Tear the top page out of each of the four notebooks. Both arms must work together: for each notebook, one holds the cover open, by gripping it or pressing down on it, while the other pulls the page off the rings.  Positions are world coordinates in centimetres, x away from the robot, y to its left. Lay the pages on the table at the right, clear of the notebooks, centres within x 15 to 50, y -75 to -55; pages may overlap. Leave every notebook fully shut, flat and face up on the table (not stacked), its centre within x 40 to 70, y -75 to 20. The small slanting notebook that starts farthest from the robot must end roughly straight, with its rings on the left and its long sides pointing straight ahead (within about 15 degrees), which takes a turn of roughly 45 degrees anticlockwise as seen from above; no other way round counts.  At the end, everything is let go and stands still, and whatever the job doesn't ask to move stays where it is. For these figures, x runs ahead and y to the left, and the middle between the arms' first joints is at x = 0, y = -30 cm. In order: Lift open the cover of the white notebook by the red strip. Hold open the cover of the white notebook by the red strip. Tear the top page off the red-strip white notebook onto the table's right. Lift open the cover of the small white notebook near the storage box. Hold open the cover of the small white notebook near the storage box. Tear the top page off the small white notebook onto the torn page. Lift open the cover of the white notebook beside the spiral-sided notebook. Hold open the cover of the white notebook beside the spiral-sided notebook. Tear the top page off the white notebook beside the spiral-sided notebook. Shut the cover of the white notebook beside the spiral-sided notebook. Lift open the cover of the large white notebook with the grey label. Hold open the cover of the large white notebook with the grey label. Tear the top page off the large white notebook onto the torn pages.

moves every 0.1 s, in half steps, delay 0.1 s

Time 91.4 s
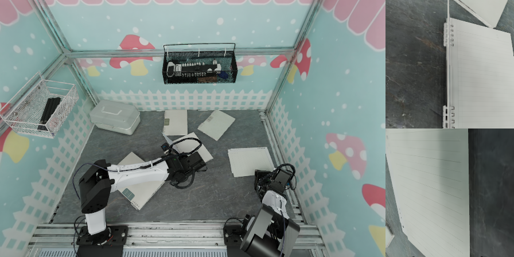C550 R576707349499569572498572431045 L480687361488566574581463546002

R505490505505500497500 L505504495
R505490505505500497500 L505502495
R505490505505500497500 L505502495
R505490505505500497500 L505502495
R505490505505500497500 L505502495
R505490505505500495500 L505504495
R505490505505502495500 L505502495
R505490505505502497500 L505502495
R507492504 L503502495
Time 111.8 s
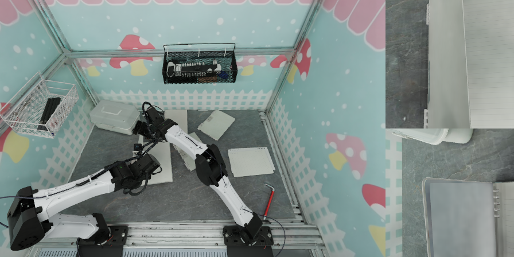C550 R431681392433567532571571502090 L437683348482573566598513511023

R605422494512496516500 L478474501506498499500
R574462473509492514500 L474476502506498499500
R553496463507488511500 L475486498504498499500
R576520456503488512470 L466492494501500498500
R608526453503488512470 L457492493501500496500
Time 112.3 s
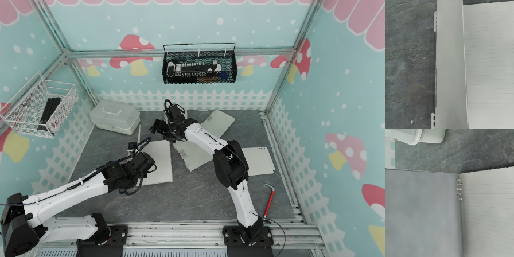C550 R451679389431566529569572501083 L433680348483572568599511513023

R615538455505490513484 L449490491503502487500
R596542461510490516500 L449490491504502481500
R555570463512486518500 L449496491505506468500
R532596462510484516500 L451500493505508458500
R505580487512488516500 L455506494507510449500
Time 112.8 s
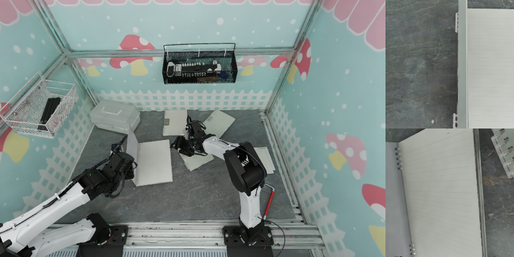C550 R473699379430567522569572498061 L419679346489571569598498518023

R486564511511492514500 L464508494508514445500
R479548517513496511500 L474512496511520442500
R481540506510498510500 L481514498513524442500
R477538491510498508500 L490516500517528439500
R480558476 L497514503521532438500
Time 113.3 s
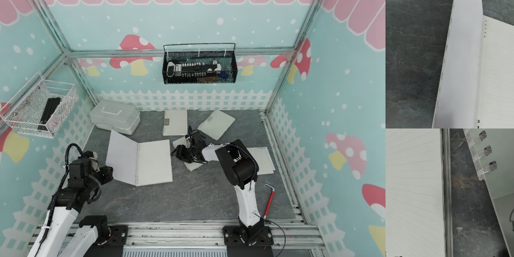C550 R471712379425562522564576506061 L401684344505569572590465528023

R460548478 L503510503525534439500
R447536485489504496500 L506508507527536440500
R456524486484506491500 L506508507531534446500
R470514484483508490500 L502506508531528450500
R486504485483508490500 L491504506533524455500
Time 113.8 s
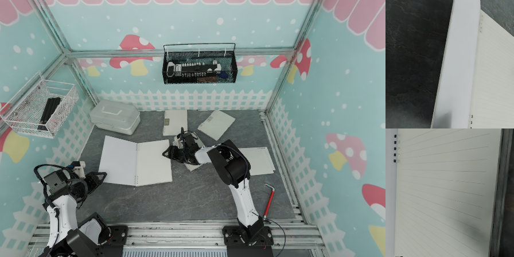C550 R459711379421557524560579513060 L393693342531559574570433525023

R486490485486508493500 L481502506534520459500
R482480484487506499500 L473500506531516466500
R478468487489504505500 L467490510533512474500
R477450491491504523500 L470478511530510487493
R478436495491504539500 L477476507525508492493
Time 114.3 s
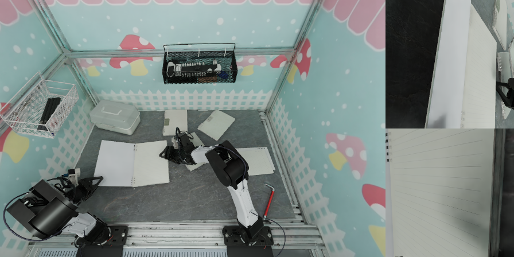C550 R456711377424561522563577507060 L387700341548543576550415516022

R476416495491504560490 L491472506519506496480
R474400496491502576490 L499472506515504494483
R456376496492500574480 L505474505510502491495
R440358499496500564486 L499492502
R436400496500498535463 L499492502
